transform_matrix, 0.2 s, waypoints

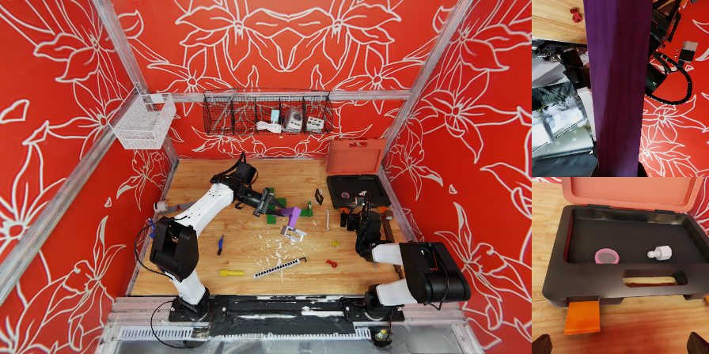R 352 -323 66, 88 -16 -44, -10 -98 15, 96. L 258 11 235, -27 -91 -33, 83 -39 41, 22. Camera -138 59 881, 65 1 -76, 0 -100 -1
right matrix: 0.461 -0.098 0.882 0.352 0.091 -0.983 -0.157 -0.323 0.883 0.153 -0.444 0.066; gripper: 0.096
left matrix: 0.496 0.826 -0.267 0.258 0.162 -0.390 -0.906 0.011 -0.853 0.406 -0.327 0.235; gripper: 0.022

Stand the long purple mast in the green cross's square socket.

right matrix: 0.460 -0.099 0.882 0.353 0.091 -0.983 -0.157 -0.323 0.883 0.153 -0.444 0.066
left matrix: 0.498 0.816 -0.292 0.250 0.086 -0.382 -0.920 0.010 -0.863 0.434 -0.260 0.258; gripper: 0.000
